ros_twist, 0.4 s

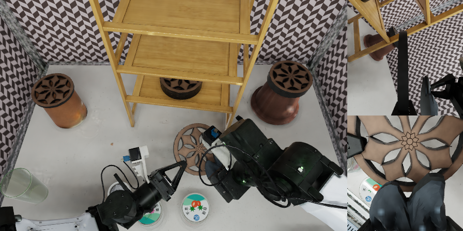R 193 -124 232, 28 25 -93, 67 -74 0, 73. L 219 -19 209, 67 -74 3, -31 -25 92, 9. Camera 2 -8 830, 51 1 -86, 1 -100 -1

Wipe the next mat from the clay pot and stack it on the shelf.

right_twist: {linear: {x: 0.036, y: 0.036, z: -0.068}, angular: {x: 0.00, y: 0.00, z: 0.00}}
right_gripper: {position: 0.032}
left_twist: {linear: {x: 0.001, y: 0.001, z: -0.001}, angular: {x: 0.00, y: 0.01, z: 0.01}}
left_gripper: {position: 0.000}
